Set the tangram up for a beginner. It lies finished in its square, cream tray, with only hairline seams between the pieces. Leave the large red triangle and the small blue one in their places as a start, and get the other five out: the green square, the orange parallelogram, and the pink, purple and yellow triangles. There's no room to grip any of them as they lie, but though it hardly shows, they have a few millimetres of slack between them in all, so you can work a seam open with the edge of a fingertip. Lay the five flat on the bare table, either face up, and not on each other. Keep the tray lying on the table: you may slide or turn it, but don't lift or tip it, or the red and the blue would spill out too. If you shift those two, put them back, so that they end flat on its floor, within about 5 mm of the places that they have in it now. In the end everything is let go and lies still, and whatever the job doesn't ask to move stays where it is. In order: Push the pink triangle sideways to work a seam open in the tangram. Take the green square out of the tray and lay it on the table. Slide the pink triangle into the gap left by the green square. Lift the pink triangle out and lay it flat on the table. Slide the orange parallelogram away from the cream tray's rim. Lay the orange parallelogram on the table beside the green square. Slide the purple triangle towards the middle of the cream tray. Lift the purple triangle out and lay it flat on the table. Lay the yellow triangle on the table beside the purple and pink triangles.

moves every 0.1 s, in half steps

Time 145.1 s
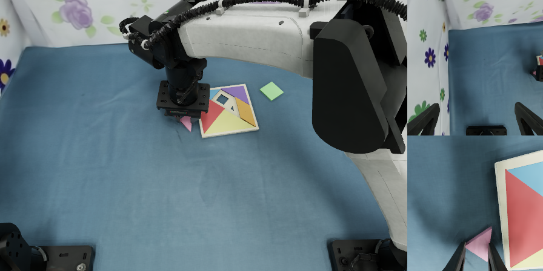C562 R496618328504600500599496490027 L418543325498590544600503498094

R498482501
R492438506509500513500
R484392512517500521500
R481396507515506521500
R479402502513512518500
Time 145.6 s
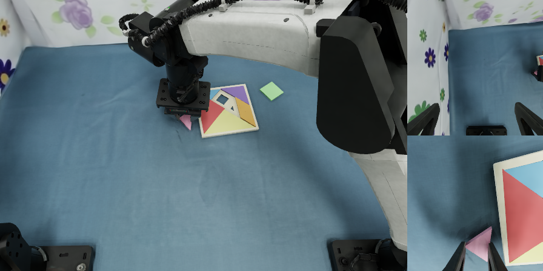C562 R496617328503600501599497490027 L418543325498590544600503498094

R473414492510524517500
R466424480506532516500
R458424471504538516500
R457424469504540514500
R464432473501546513500
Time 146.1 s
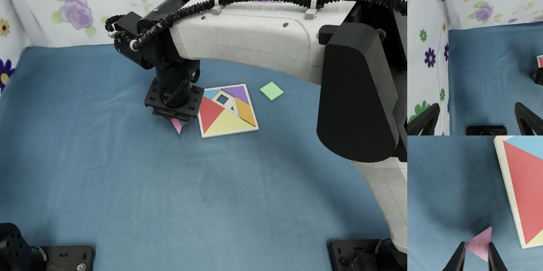C562 R490613324500600502596500471027 L418543325498590544600503498094

R476448474498548508500
R493472481495538503500
R500490485494524498500
R506502487493512496500
R505502489493506496500
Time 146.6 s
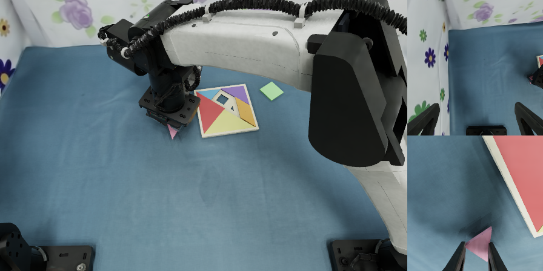C562 R489616321502600500589498455027 L418543325498590544600503498094

R503492490495504496500
R500484492
R500482492
R500482492498502499500
R501488490
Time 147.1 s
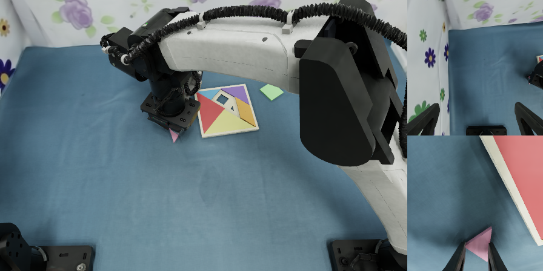C562 R490618321505600498589495454027 L418543325498590544600503498094

R503492490496500499500
R503492490
R501490490
R501490490
R503490490
R501490490
R501490490
R500490492
R502492492
R502492492
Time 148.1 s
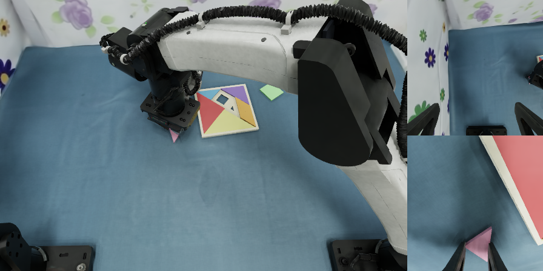C562 R490618321505600498589495454027 L418543325498590544600503498094

R502492492
R502492492
R500492494
R499492498
R498492501
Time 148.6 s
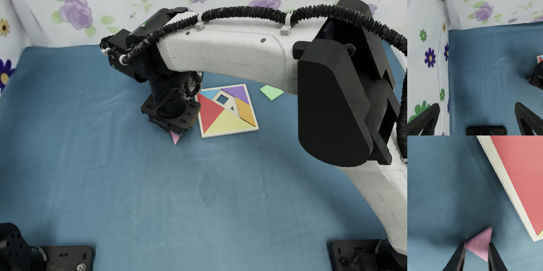C562 R490618320506600496589493454027 L418543325498590544600503498094

R497492503
R497494503
R497494503
R497494503
R497494503
R497494503
R497494503
R497494503
R497494503502500501514
R497494503502500501511
R497494503502500501506
